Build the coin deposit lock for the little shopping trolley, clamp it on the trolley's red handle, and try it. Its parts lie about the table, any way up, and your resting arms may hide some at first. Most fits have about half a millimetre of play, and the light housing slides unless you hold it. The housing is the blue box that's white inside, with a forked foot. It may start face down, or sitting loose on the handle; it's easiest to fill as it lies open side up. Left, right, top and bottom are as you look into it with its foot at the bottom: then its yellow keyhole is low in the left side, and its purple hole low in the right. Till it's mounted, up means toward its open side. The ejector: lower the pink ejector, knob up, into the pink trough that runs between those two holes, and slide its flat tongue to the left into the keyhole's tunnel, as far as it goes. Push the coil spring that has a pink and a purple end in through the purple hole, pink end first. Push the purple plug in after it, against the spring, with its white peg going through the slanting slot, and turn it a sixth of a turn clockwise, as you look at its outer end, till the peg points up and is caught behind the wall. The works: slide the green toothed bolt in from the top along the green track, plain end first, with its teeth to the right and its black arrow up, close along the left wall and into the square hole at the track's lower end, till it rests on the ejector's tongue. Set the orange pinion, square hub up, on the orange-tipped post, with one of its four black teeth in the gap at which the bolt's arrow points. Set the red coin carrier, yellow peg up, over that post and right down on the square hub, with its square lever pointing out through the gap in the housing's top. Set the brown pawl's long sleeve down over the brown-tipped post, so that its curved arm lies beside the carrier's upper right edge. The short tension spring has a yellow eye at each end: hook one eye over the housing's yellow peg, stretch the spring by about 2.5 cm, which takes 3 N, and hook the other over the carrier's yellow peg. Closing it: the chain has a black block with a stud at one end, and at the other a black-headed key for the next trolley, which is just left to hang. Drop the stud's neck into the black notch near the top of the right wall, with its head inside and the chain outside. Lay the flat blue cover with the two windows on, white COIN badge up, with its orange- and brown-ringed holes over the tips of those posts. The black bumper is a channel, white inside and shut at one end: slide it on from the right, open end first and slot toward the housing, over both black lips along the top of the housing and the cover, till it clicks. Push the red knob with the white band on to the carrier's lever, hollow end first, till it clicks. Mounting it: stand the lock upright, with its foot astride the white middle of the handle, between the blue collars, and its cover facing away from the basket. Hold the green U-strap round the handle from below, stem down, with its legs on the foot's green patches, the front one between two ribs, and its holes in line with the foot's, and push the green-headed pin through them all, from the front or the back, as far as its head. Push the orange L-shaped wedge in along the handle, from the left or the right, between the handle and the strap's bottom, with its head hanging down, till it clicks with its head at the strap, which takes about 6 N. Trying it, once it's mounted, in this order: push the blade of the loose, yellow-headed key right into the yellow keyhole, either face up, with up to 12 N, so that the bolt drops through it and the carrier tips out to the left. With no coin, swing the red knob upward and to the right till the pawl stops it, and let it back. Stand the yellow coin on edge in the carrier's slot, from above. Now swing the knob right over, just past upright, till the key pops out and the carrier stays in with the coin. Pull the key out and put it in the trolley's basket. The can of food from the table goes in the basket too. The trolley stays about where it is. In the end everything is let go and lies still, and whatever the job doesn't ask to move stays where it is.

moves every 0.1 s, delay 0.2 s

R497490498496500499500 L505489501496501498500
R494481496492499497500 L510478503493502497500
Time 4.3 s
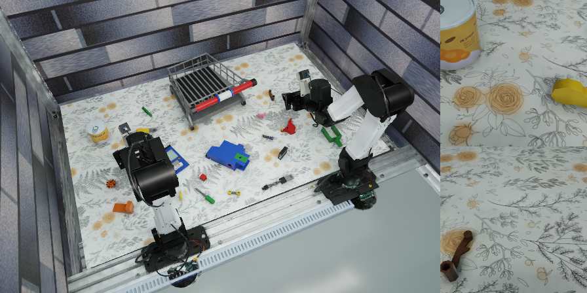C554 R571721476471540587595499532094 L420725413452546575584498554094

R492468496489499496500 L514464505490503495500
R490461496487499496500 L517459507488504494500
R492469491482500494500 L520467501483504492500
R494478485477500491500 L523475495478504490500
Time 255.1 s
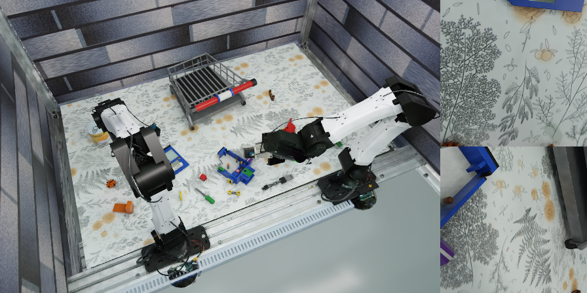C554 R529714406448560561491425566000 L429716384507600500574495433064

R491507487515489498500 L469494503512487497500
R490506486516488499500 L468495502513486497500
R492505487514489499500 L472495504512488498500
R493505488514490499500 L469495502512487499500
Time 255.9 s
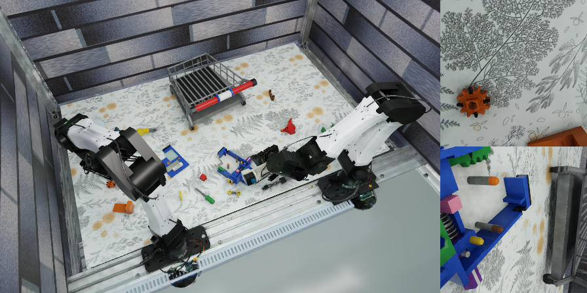C554 R524720397437549560470413540000 L410716376511598514592496460064

R498496498504499503500 L489503513509496502500
R499496499502500502500 L491507512508497501500
L493509510507496500500
L495510509506496500500
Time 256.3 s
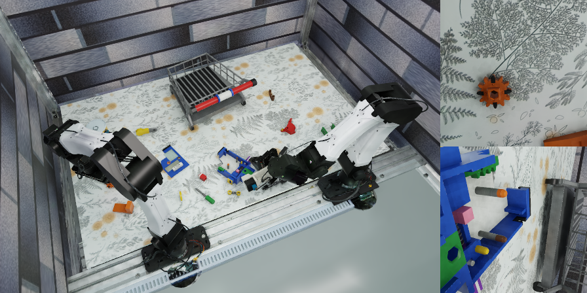C554 R523720396435546560469411535000 L406718377509598519593499465064

L495508509506496500500
L495507509506497500500
L494507509506497500500
L496506508506497500500
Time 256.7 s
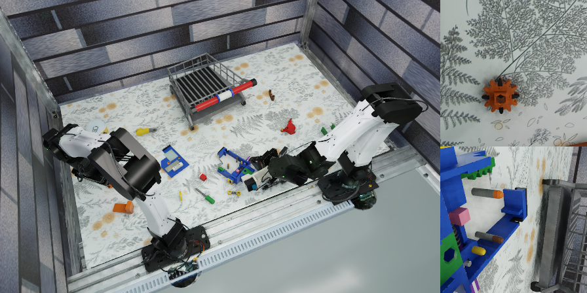C554 R523720396434545560470411534000 L405721377508598520594499467064

L498503508506498500500
L499501508505498500500
L499499508505498500500
L499499508505498500500
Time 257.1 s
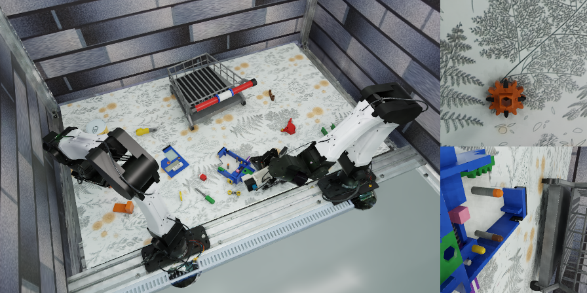C554 R523720396434545561470411534000 L404723377508598520595499468064

L500499508505499500500
L500499507504499500500
L500498505503500500500
L500498503
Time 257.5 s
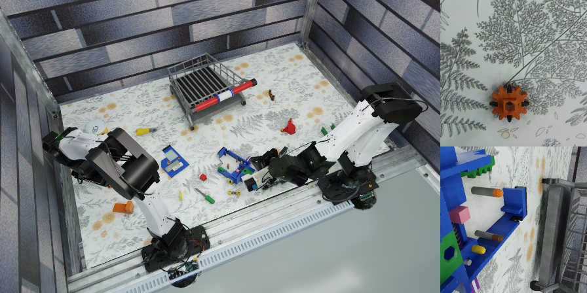C554 R523720396434545561470411534000 L404723378508597523595499469064

L500498501
hold
hold
hold
